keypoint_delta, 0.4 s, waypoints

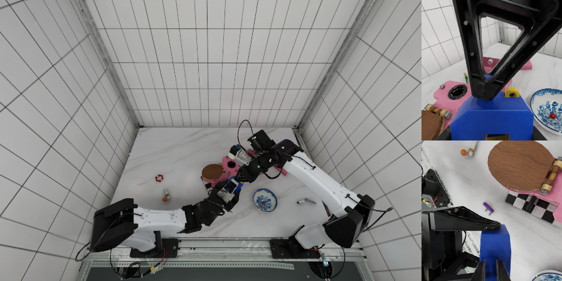R 111 640 336, -58 81 -3, 55 42 72, 12. L 93 687 321, 63 18 76, 74 15 -65, 60. Camera 882, 0 76 64, 100 0 0

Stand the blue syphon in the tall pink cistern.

R498500500507505507493495489 L500500500511502491489498510
